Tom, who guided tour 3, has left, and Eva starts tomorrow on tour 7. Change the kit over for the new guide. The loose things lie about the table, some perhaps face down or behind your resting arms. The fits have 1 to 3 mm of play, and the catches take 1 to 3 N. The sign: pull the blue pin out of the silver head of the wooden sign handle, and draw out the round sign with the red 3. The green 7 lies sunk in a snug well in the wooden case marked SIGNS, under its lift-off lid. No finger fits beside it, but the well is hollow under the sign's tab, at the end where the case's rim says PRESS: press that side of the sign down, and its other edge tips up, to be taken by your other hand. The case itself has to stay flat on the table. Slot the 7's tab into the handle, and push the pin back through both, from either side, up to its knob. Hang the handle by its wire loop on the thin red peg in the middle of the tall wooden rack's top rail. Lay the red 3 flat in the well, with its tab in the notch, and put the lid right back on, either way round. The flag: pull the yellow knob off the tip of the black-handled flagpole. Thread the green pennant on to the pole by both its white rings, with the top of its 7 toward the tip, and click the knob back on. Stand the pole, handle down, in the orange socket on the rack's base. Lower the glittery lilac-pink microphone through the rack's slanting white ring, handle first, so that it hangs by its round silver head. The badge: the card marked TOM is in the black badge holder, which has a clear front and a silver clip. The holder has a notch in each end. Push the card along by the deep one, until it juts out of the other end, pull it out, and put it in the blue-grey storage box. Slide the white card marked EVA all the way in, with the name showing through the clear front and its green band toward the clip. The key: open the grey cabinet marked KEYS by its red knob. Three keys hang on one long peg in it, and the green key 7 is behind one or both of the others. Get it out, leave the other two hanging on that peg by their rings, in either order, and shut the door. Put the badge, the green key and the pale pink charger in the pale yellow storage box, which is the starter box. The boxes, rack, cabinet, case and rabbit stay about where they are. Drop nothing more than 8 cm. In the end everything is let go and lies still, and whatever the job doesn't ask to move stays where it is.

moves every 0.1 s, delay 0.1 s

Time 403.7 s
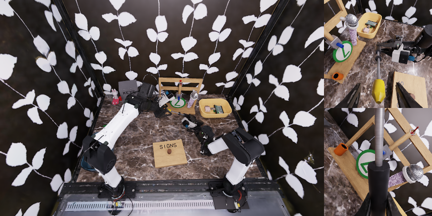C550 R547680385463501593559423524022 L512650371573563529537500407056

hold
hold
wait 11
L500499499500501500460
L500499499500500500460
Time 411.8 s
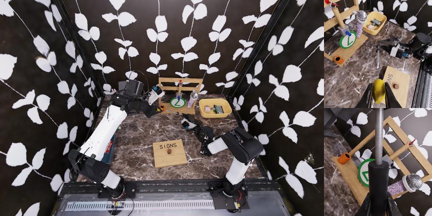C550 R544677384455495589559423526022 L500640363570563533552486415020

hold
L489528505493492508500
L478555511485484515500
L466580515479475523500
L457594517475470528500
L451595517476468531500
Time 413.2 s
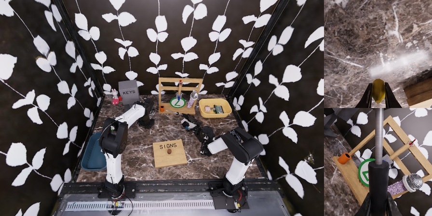C550 R544677384455496589559423526022 L477708372503600505594499467020

L494535499
L495519500
L494511498500499503500
L493508496498499503500
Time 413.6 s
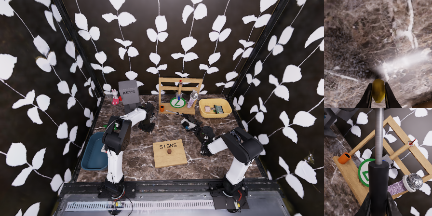C550 R544677384455496589559423526022 L477715373503600506594499467020

L492508493497499504500
L492508492497499504500
L492507492497499504500
L492507492497499504500
L492507492497499504500
L492507493497500503500
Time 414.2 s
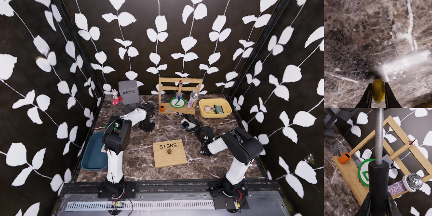C550 R544677384455496589559423526022 L477716373503600507594499467020

L494505494498500503500
L495503496
L497501498
L498500499
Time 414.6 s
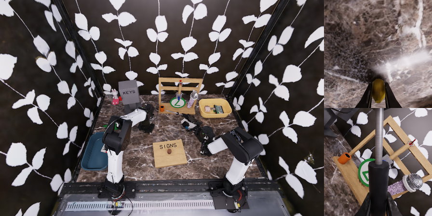C550 R544677384455496589559423526022 L476717372501600505595501467020

L498500499
L498500499
L498500499
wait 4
L499500499499500500523
L499500499499500500523
L500500500499500500515
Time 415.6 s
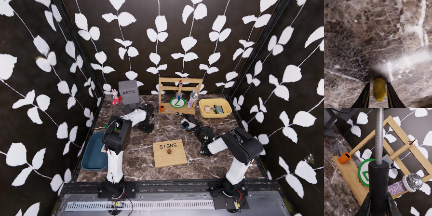C550 R544677384455496589559423526022 L474717371500600504595502468041

L504500501
L505500502
L505498503
L505498503
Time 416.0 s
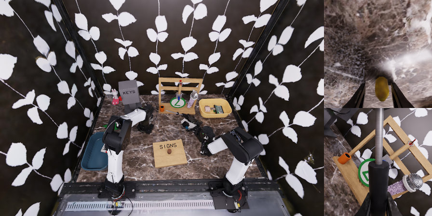C550 R544677384455496589559423526022 L474717371499600503595502468042

L505498503
L504498504
L503498504
L502498504
L502499502
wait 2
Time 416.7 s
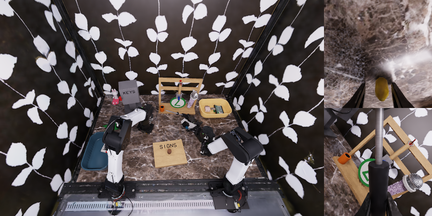C550 R544677384455496589559423526022 L474717371499600504595502468042

hold
hold
hold
L500490500500500499540
